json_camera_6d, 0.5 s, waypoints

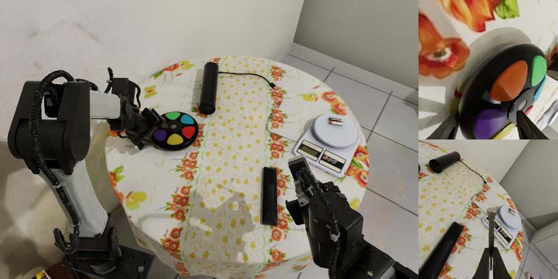R 214 84 601, 9 -56 82, 87 -36 -34, 5. L -162 -17 881, 43 24 87, 66 -75 -11, 68. Camera 712, 0 -62 -78
{"right": {"position": [0.214, 0.084, 0.601], "rotation": [-0.486, -0.746, -0.454, 0.869, -0.358, -0.342], "gripper": 0.005}, "left": {"position": [-0.162, -0.017, 0.881], "rotation": [-0.623, -0.620, 0.476, 0.656, -0.746, -0.113], "gripper": 0.068}}

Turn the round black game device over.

{"right": {"position": [0.214, 0.084, 0.601], "rotation": [-0.486, -0.746, -0.455, 0.869, -0.357, -0.342], "gripper": 0.000}, "left": {"position": [-0.162, -0.014, 0.881], "rotation": [-0.622, -0.618, 0.481, 0.657, -0.746, -0.110], "gripper": 0.061}}
